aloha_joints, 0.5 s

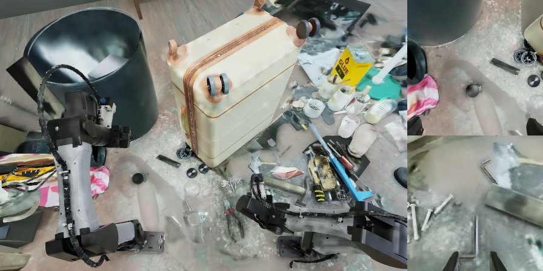R joints 68 76 24 -13 39 53, 189 -127 42, 71 7 -70, 10 -99 1, 28. L joints 13 77 97 -84 7 11, 272 352 310, 45 -2 -89, -1 -100 2, 93. Camera -87 45 932, 52 3 -86, 3 -100 -2
[0.228, 1.341, 1.694, -1.471, 0.122, 0.200, 1.00, 1.183, 1.332, 0.419, -0.219, 0.681, 0.924, 0.30]

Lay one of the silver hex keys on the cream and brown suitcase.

[0.228, 1.341, 1.694, -1.471, 0.122, 0.200, 1.00, 1.184, 1.341, 0.412, -0.197, 0.717, 0.929, 0.30]
